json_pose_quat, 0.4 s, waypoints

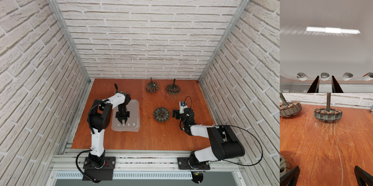R 370 -274 74, 89 -2 -46, 2 -100 8, 92. L 267 172 34, -38 -2 -92, 6 -100 0, 20. Camera -117 58 886, 63 -1 -78, 0 -100 2
{"right": {"position": [0.370, -0.274, 0.074], "rotation": [0.029, 0.855, 0.031, 0.517], "gripper": 0.092}, "left": {"position": [0.267, 0.172, 0.034], "rotation": [0.006, 0.980, 0.028, -0.195], "gripper": 0.020}}

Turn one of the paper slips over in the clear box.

{"right": {"position": [0.370, -0.274, 0.075]}, "left": {"position": [0.268, 0.173, 0.028], "rotation": [0.005, 0.980, 0.032, -0.196], "gripper": 0.010}}
